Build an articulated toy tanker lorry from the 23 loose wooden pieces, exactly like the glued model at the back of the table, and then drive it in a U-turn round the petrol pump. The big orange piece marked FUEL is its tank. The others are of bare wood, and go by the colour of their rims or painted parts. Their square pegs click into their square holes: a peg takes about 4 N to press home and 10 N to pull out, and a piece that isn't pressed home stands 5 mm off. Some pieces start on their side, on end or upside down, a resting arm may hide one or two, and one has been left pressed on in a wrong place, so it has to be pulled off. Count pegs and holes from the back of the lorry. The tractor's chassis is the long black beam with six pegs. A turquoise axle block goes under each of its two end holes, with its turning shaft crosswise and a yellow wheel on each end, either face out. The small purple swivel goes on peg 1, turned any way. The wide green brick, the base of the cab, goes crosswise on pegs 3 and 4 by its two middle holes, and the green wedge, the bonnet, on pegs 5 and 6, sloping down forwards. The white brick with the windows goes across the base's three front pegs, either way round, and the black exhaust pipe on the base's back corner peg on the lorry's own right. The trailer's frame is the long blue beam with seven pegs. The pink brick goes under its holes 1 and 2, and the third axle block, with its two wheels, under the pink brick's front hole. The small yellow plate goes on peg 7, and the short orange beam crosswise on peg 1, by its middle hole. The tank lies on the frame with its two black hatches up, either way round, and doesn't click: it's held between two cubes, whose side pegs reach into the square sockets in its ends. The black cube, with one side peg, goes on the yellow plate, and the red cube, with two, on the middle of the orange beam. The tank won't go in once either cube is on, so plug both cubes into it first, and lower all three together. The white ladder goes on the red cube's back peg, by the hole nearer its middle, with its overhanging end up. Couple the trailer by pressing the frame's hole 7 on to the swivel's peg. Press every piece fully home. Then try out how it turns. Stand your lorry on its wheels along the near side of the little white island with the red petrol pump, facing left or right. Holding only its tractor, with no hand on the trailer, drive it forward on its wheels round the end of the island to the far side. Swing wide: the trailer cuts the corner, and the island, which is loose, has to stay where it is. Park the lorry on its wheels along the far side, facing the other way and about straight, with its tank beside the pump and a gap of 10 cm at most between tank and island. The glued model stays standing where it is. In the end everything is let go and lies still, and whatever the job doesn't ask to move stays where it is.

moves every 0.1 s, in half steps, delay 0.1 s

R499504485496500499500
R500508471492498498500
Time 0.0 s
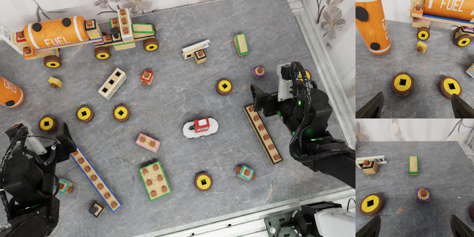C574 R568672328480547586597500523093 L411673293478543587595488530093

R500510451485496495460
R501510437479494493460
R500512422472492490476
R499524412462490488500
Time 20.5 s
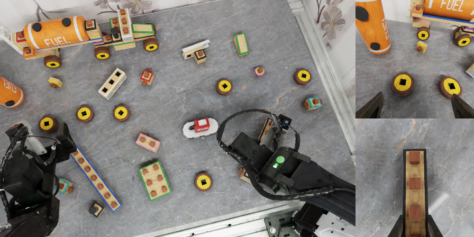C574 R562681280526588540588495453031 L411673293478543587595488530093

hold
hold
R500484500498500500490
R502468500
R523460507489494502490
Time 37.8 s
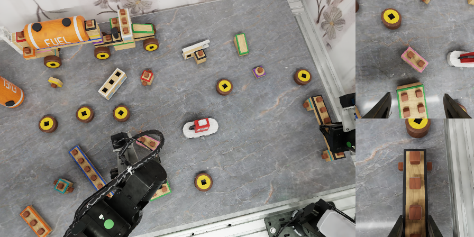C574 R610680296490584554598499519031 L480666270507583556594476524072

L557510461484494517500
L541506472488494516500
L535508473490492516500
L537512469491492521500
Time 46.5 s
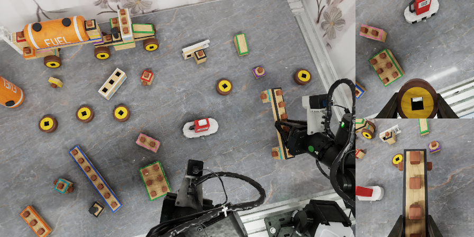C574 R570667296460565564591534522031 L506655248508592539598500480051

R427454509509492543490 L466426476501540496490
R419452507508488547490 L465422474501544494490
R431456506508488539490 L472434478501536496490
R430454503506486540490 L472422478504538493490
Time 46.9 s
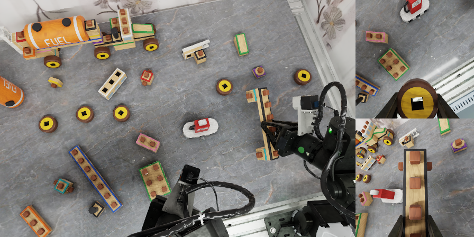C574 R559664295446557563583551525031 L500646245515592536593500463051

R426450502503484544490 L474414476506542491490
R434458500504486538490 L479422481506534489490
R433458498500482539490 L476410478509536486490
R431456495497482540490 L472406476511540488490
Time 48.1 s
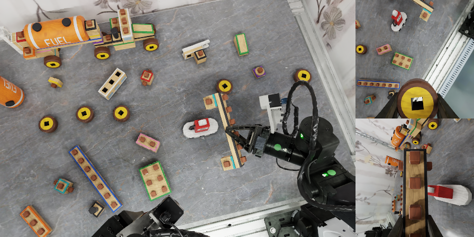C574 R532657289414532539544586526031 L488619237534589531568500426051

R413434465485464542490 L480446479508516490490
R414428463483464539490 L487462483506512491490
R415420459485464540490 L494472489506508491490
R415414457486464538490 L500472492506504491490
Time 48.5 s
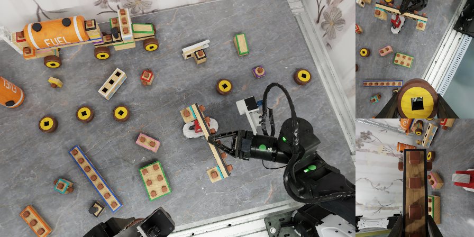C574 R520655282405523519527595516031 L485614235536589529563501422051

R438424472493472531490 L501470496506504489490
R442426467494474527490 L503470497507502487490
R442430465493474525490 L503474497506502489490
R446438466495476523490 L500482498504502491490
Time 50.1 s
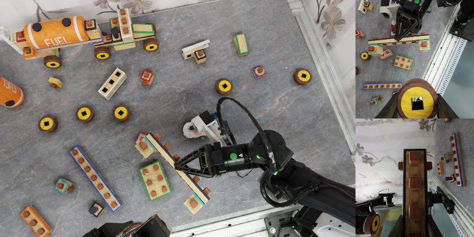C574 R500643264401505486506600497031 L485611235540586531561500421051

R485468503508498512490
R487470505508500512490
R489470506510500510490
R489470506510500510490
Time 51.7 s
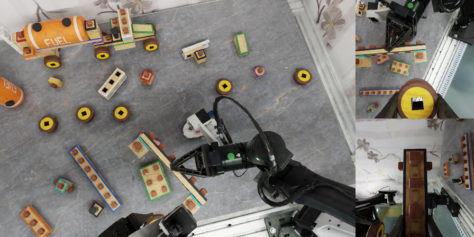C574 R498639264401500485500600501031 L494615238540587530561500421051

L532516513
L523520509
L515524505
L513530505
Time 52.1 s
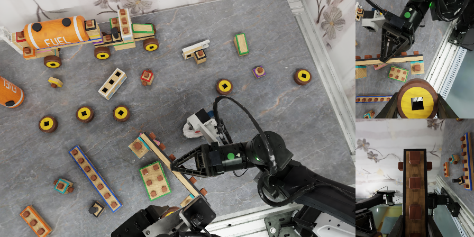C574 R498639264401500485500600501031 L499616240541586532561500421051

L514530503
L512526503
L508526502
L504526501
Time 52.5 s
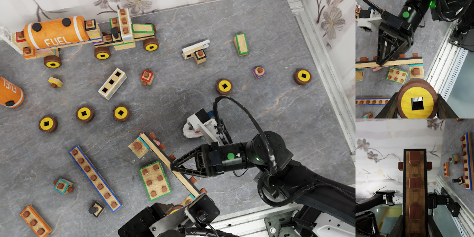C574 R498639264401500485500600501031 L501619241541586532562500421051

L502530498
L500524498
L500516498
L498508498
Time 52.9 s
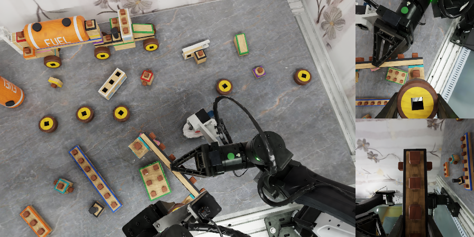C574 R498639264401500485500600500031 L502622241540586531562500421051

L498504498
L497506495
L495506495
L495506495
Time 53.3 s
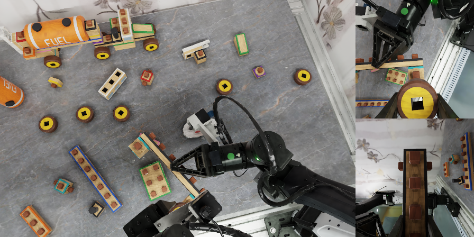C574 R498639264401500485500600500031 L502623241540586531562500421051

L497502497
L497498497
hold
hold
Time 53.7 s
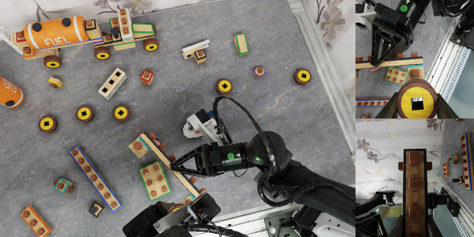C574 R498639264401500485500600500031 L502623241540586531562500421051

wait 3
L507506508
L514512513500500498490
L521516519
L522520519500498498490
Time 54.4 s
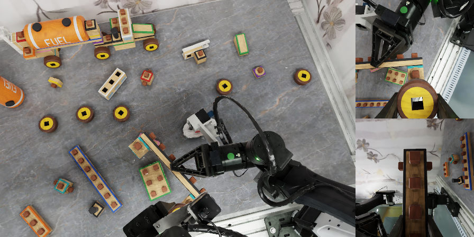C574 R498639264401500485500600500031 L502624241541586532562500421051

L522518519
L521518519
L521516519
L517516518
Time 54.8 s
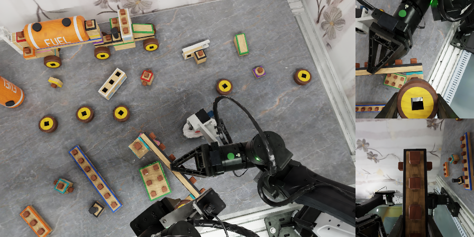C574 R498639264401500485500600500031 L505625242542585532562500421051

L515516517
L513516517498496502490
L509514516
L505512513
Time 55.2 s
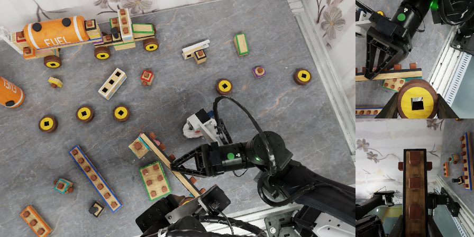C574 R498639264401500485500600500031 L507626244542585532562499421051

L504510511
L502510511
L502510511
L502510511
L502508509
L501506506
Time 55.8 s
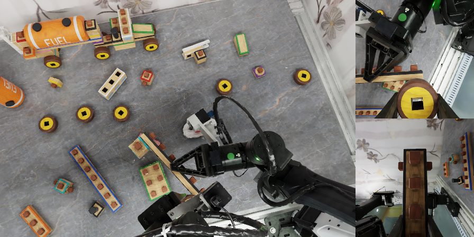C574 R498639264401500485500600500031 L507627245541585532563499422051

hold
hold
hold
hold
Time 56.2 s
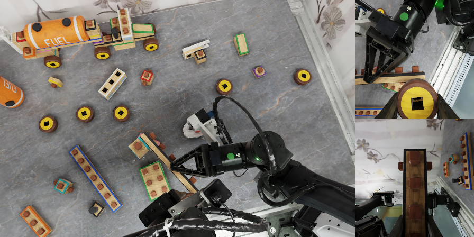C574 R498639264401500485500600500031 L507628245540586532563499423051

L500498500
L500496502
hold
hold
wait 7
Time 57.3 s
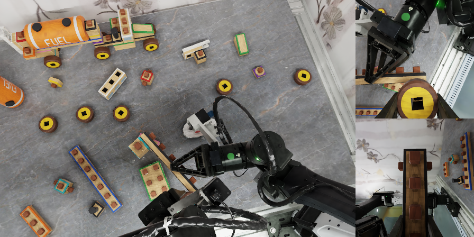C574 R498639264401500485500600500031 L507628246540585533564499423051

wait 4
L499504496
L499504494
L499506494
L499508496
L499510494498502502490
L499512494
L499514494
L499516496497500503490
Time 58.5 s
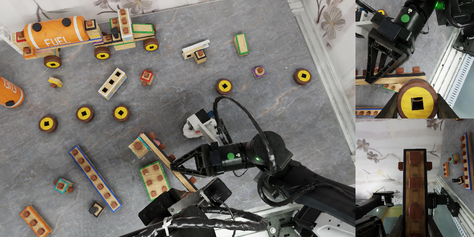C574 R498639264401500485500600500031 L507627246541585533563499422051

L499520496
L499522496497500505490
L499522496497500505490
L497522495497500505490
L497518495
L497518495
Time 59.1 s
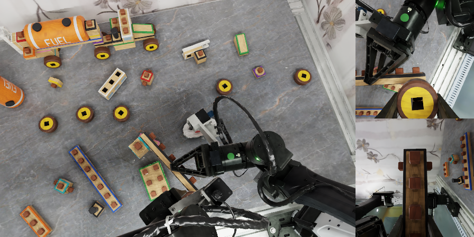C574 R498639264401500485500600500031 L507628246540586532563499422051

L497518495
L497518495
L497516495
L499510496
L498506498
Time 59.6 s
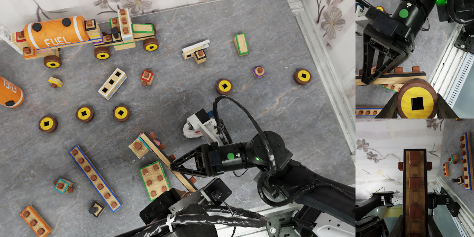C574 R498639264401501485501600500031 L507630246539586531563499422051

L498504498
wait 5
R500488500502500502490 L493516494497500505490
R500476500503500507490 L488530491494500509490
R500466500504500511490 L484542488491500512490
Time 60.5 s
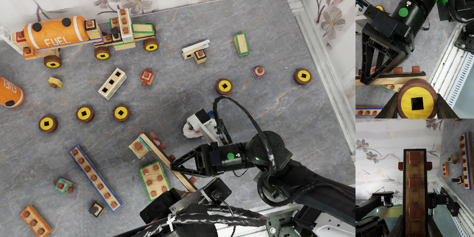C574 R498639264401501485501600500031 L507630246539587531563500422051

R500454500505500515490 L479548483489500514490
R500446500506500518490 L475550482488500516490
R498436500508500520490 L472556480486502519490
R498436500508500520490 L473554482485502521490
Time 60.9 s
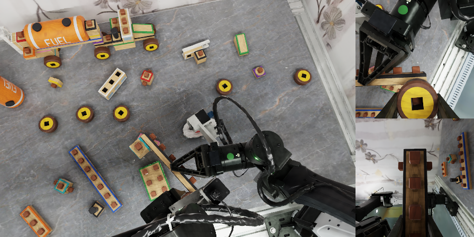C574 R498640264401502485502600500031 L507632246540586532563499423051

R498436500506500520490 L475552482487502522490
R500448500505500515490 L480538488490502518490
R500456500503500513490 L484528490491502514490
R498464500504500511490 L488518491494502511490
R498468500504500509490 L491512494494502509490
R500468500502500509490 L489512494494500511490
R500472500502500509490 L491508494494500509490
R500478500503500507490 L493502496496500507490
R500482500 L495498497497502505490
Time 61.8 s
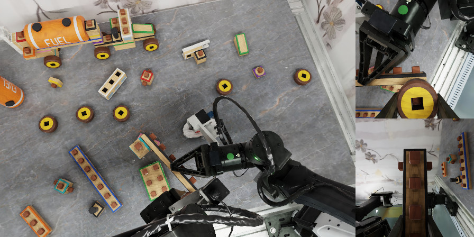C574 R498640264401502485502600500031 L507632246540586532563499423051

R500486500501500504490 L498492498499502504490
R500490500 L500486500500502502490
R500490500 L500486498
R500490500 L500488500
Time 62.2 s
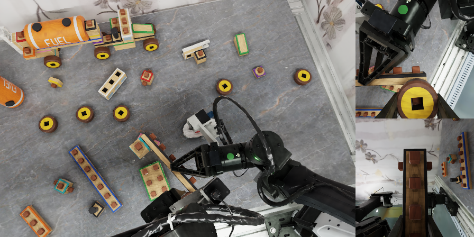C574 R498640264401502485502600499031 L507632246539587531563499423051

R500492500 L500488500
R500492500 L500490500
R500492500 L500490498
R500494498 L500490498
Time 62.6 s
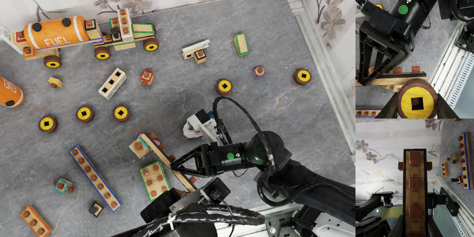C574 R498640264401501485501600499031 L507632246539587531563499423051

R500494500 L500492498
L500494498
L500496500
L498496500
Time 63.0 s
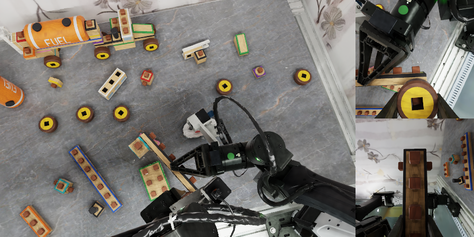C574 R498639264401500485500600500031 L507631246539587531563499423051

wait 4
R500488500502500502490 L491514494497500503490
R500472500503500507490 L484532488494500511490
R500460500504500511490 L477548485489500514490
R500448500505500515490 L472562480486500519490
R500438500506500520490 L466572476483500523490
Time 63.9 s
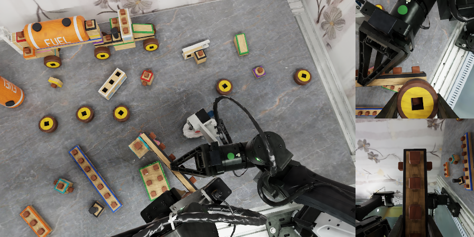C574 R498639264401500485500600500031 L507631246539587531563500422051

R500428500508500522490 L465580474482502527490
R500428500508500522490 L464580476482500527490
R500428500508500522490 L466578476480500528490
R500444500504500517490 L473560482483500523490
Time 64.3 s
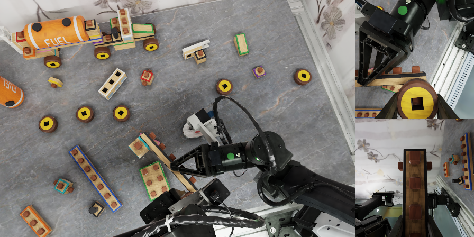C574 R498639264401500485500600500031 L507631246540586532563500422051

R500454500505500513490 L479546485486500517490
R500464500504500511490 L484536488488500516490
R500472500503500507490 L490528490491500512490
R500472500503500507490 L490528490491500512490
R500478500 L491522494492500509490
R500486500501500504490 L493518494494500507490
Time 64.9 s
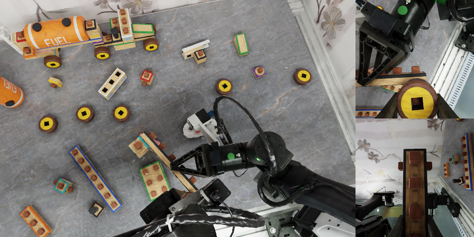C574 R498639264401500485500600500031 L507631246540586532563500422051

R500490500502500502490 L495514497495500505490
R500496500502500500490 L497510495
R498500500500500498490 L498504498497500503490
R498504500 L500500498498500502490
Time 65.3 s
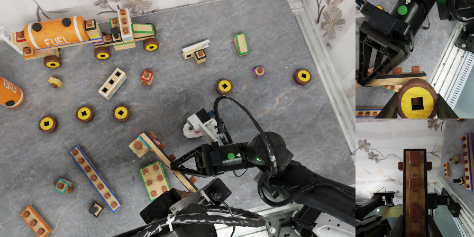C574 R498638264401500485499600500031 L507631246539586531562500422051

R498506500
R498506500
R500506500
R500506500
R500506500
R500506500
R500506500
R500506500
R500506500
R500506500
R500506500
R500506500
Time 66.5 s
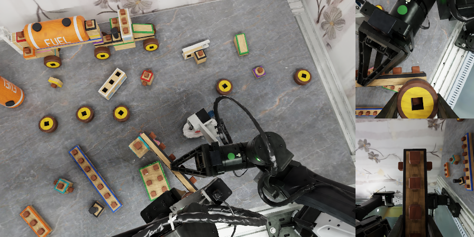C574 R498638264401500485500600500031 L507631246539587531562500422051

R500504500
hold
hold
hold
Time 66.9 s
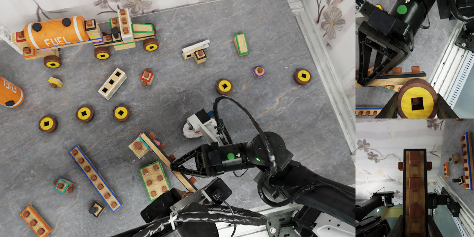C574 R498639264401500485500600500031 L507631246539587531562500422051

hold
L500498500500500498515
L500498500500500498515
L500498500500500498514
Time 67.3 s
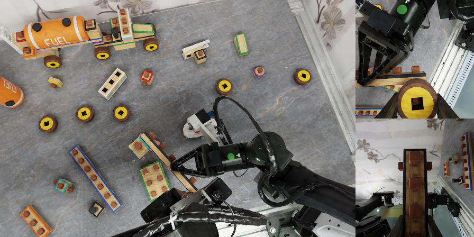C574 R498639264401500485500600500031 L507631245538587530562500422057

L507494506
L509492508505498495500
L509492508505498495500
L505486505505498495500
L501480504505498495500
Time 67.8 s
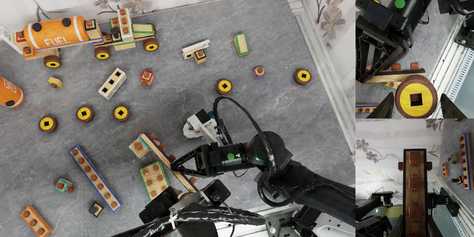C574 R498639264401501485501600500031 L506632245538588529562499422064

L494468499
L489456494
L484452490
L480458488
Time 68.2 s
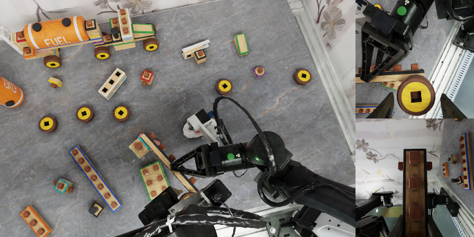C574 R498639264401501485501600500031 L506628245540587530562499422064

L482476488
L488490491
L491496494
L493496496
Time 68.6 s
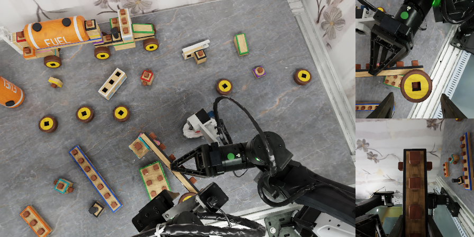C574 R498639264401500485500600500031 L505625243540586530562498422064

L495494497
L496494499
L496494499
L498494502
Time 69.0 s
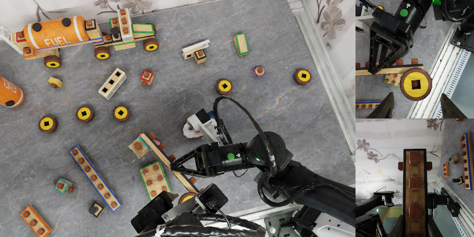C574 R498639264401500485500600500031 L504624243540587530562499422064

L498496500
hold
hold
hold
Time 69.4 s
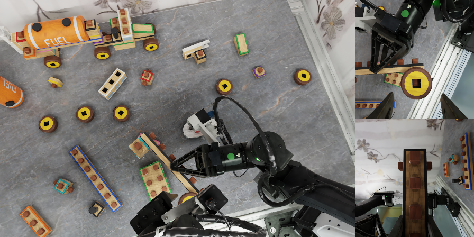C574 R498639264401500485500600500031 L504624243539587531563499422064

hold
R512504509503504497490 L489494502
R527508516505508495490 L478488506500498500500
R546512524510516492490 L466502525500492500500
R561522530513522488490 L456522544500488500500
R562530528514524483490 L453546557498486502507
